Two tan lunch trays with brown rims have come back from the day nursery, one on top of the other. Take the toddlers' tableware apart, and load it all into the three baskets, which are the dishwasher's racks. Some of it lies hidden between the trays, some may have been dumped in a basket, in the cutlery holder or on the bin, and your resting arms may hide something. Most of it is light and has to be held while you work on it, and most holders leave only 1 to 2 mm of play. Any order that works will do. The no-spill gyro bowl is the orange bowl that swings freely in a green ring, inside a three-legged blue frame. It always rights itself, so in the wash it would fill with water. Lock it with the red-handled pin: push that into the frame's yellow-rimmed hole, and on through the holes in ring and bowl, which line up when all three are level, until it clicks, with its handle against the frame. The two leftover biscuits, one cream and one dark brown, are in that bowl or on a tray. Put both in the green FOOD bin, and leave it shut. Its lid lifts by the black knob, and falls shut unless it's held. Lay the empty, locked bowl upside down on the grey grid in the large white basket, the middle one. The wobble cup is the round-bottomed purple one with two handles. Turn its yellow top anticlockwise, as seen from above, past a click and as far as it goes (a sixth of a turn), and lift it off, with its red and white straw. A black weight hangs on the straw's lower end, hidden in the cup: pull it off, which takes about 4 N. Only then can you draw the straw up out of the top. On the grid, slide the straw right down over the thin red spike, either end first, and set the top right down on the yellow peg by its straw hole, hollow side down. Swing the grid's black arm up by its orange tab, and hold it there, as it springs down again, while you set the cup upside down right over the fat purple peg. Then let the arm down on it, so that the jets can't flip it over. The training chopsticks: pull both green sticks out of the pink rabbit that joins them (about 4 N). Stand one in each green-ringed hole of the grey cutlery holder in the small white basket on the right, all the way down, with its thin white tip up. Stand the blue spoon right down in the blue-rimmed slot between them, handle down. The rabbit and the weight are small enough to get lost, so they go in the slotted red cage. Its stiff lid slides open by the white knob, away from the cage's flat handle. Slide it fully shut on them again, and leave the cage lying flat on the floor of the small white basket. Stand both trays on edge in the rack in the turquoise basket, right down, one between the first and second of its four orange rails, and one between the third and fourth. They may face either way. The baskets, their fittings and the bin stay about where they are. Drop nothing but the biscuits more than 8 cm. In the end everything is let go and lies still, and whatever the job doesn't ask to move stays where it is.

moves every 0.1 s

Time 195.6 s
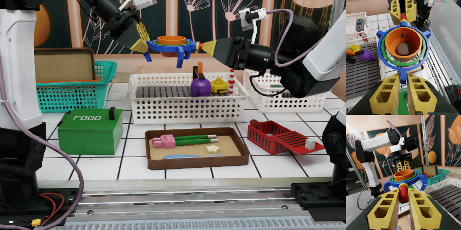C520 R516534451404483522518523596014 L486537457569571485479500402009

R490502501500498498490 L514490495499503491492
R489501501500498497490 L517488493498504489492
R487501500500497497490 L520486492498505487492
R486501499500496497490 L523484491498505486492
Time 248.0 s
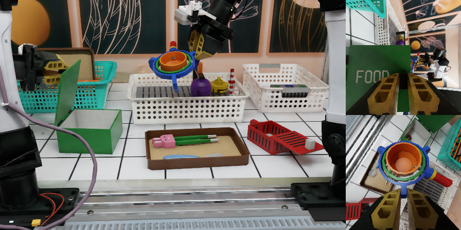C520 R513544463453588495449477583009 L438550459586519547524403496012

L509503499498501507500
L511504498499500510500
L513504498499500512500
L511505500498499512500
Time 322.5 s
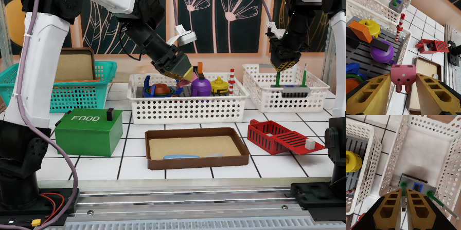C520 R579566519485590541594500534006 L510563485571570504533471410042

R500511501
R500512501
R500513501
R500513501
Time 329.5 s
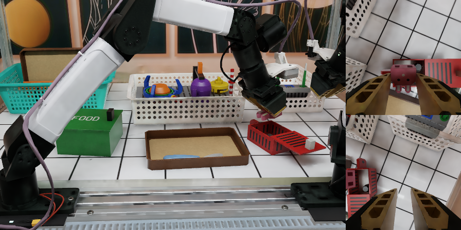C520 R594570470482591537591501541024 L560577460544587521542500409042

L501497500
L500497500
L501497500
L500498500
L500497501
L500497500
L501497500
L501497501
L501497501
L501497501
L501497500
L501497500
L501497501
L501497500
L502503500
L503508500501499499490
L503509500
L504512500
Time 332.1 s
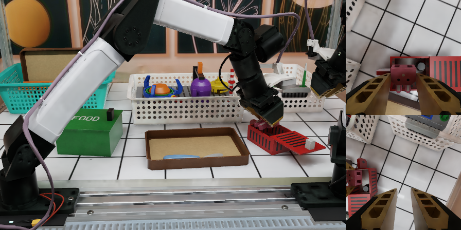C520 R594570470482591537591501541024 L559583459543588520542500409042

L507504501
L507504500
L505504500
L503503500
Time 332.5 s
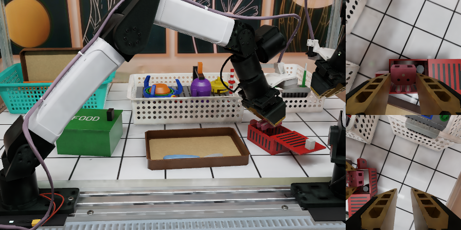C520 R594570470482591537591501541024 L560583459545587521542500409042

L501504501
L500503501
L499503501
L499503501
L499503501
L499503501
L499503501
L499503501
L499503501
L499503501
L499503500
L499503500
L499503500
L499503500
L499503500
L499503500
L499503500
L499502500
L499502500
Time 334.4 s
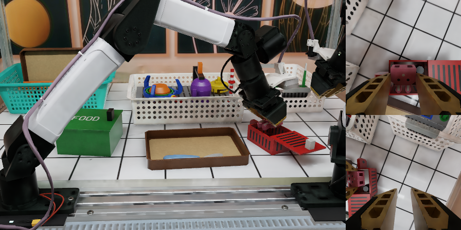C520 R594570470482591537591501541024 L561583459546586521542500409042

L499503500500500501514
L499502500500500501511
L500492501501500499508
L501480501502500497500
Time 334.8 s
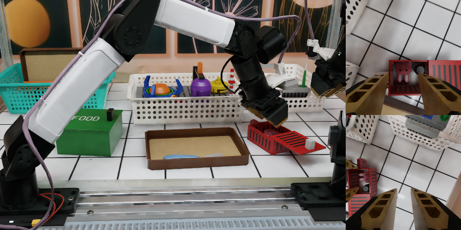C520 R594570470482591537591501541024 L561583459545587521543500410053

L502470501502500495500
L503460501503500494500
L493449503503499494500
L483439504502498494500
L482439503502498494500
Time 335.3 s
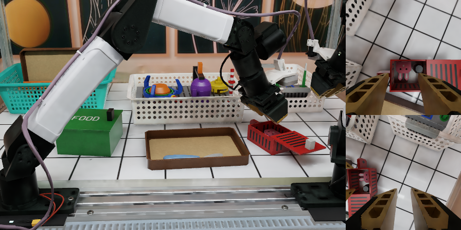C520 R594570470482591537591501541024 L560578460547586522543500410053

R487503500 L471442504500497496500
R473506500498501500500 L460454504497495500500
R462508499497502499500 L449465502494494503500
R472509496496503499500 L459473499494496503500
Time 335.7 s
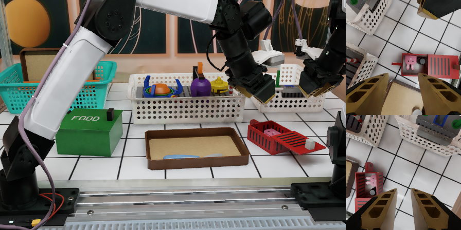C520 R585571472480591536590502544024 L551569463545586524548500412053

R474511493497505498500 L460470497495496502500
R472511494498505498500 L461466495495496501500
R461513493499503497500 L454464494494495501500
R472509494500504498500 L462465495495495500500
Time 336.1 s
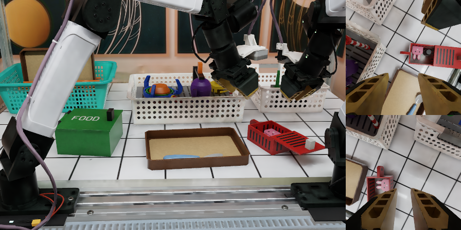C520 R574573471480592533589504545024 L540565465540589524552500415053

R475509495501506498500 L461465496496495499500
R473509496503506498500 L459467494495494500500
R464511494503504498500 L453468493494494501500
R473509495503504498500 L461469494495495500500
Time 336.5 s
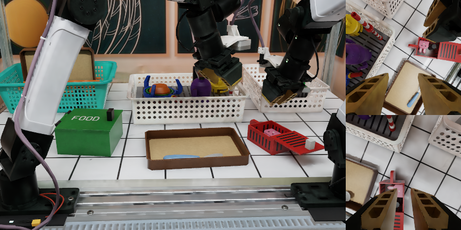C520 R562575469479592533589504546024 L530560467536590525557499418053

R481507497504505498500 L460469493496494499500
R484508497504505498500 L457470491496494499500
R480510495504504498500 L451469491496492500500
R486508495503503498500 L462471492497494499500
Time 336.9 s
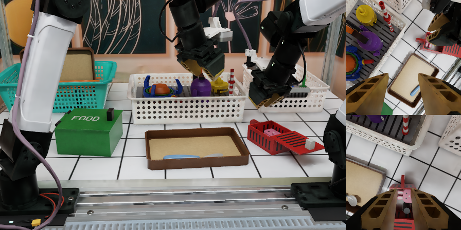C520 R554576468478591535589503546024 L519555468533591526563499422053

R496506498502504498500 L462471492498493499500
R504505500502505498500 L459473490498493499500
R505506499502504497500 L450472491498491500500
R505506498501503497500 L460473492498493500500
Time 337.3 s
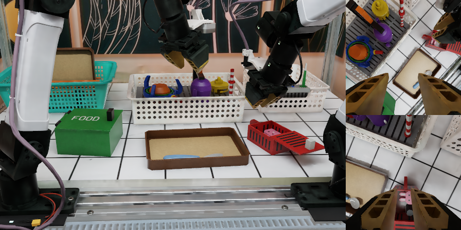C520 R553576469479591537590503544024 L509551469531591527569499427053

R505506498501502497500 L462472492499493499500
R503504497 L464476490500493499500
R501502499 L462476491500492499500
L463476491501492499500
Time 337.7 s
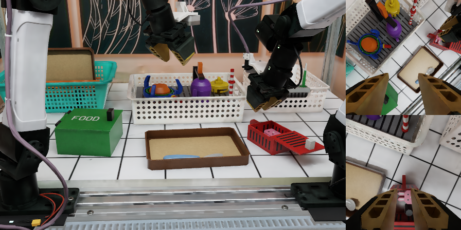C520 R554578468482591537590501543024 L502547469529591529573498431053

L469477491501494500500
L473482491500495500500
L475485491500495501500
L477485491500495500500
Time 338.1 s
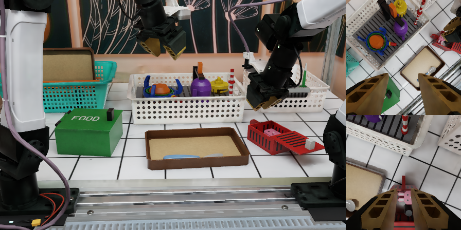C520 R554578468482591538591501543024 L496544470528591531576499435053

L478484490501496500500
L478483490501496500500
L478484490501496500500
L479485490501496500500
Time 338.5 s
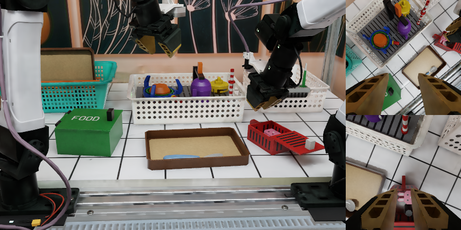C520 R554578468482591538591501543024 L493543470527590533578500437053

L482486490501497500500
L485487490
L486488490
L487488490
